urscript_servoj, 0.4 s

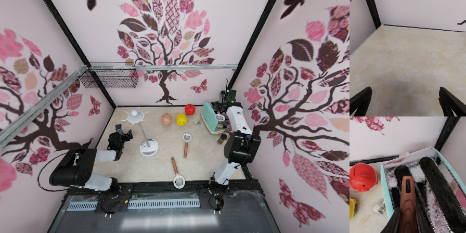R joints -14 106 99 -37 -6 -3, 507 -412 229, 71 -7 -70, -13 -99 -3, 22. L joints -1 91 21 48 -9 -3, 387 335 84, 91 17 -37, 18 -98 -2, 95. Camera -58 -59 799, 64 -2 -77, -2 -100 0
servoj([-0.2369, 1.8584, 1.7321, -0.6500, -0.1042, -0.0525]) # right
rq_move(195) # right
servoj([-0.0220, 1.5891, 0.3638, 0.8438, -0.1650, -0.0604]) # left
rq_move(0) # left

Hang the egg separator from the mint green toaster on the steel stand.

servoj([-0.1762, 1.5456, 1.4331, -0.4090, -0.1923, -0.0810]) # right
rq_move(255) # right
